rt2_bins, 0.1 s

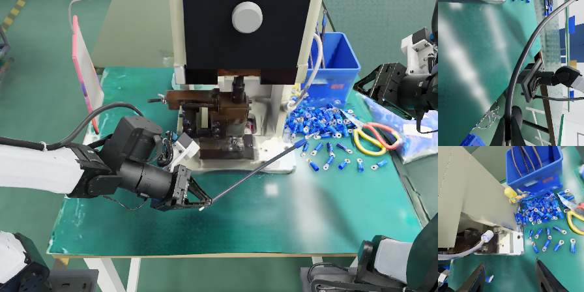R 287 -317 261, 72 35 -60, -2 -85 -52, 53. L 147 -4 104, 0 -84 -55, -30 -52 80, 5. Camera -252 -15 708, 67 -2 -74, -2 -100 2

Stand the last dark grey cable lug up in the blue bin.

0 120 129 127 131 127 126 106 127 117 130 122 136 133 255
